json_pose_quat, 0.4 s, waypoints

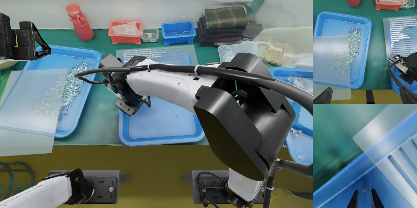R 273 92 24, 11 15 -98, 82 -57 0, 16. L 276 276 311, 49 0 -87, 1 -100 1, 92. Camera 50 1 552, 40 0 -91, 0 -100 0
{"right": {"position": [0.273, 0.092, 0.024], "rotation": [0.042, -0.884, -0.459, -0.082], "gripper": 0.016}, "left": {"position": [0.276, 0.276, 0.311], "rotation": [0.003, 0.967, 0.006, 0.253], "gripper": 0.092}}

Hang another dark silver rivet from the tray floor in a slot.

{"right": {"position": [0.273, 0.094, 0.016], "rotation": [0.042, -0.883, -0.460, -0.086], "gripper": 0.015}, "left": {"position": [0.276, 0.275, 0.312], "rotation": [0.003, 0.967, 0.006, 0.254]}}
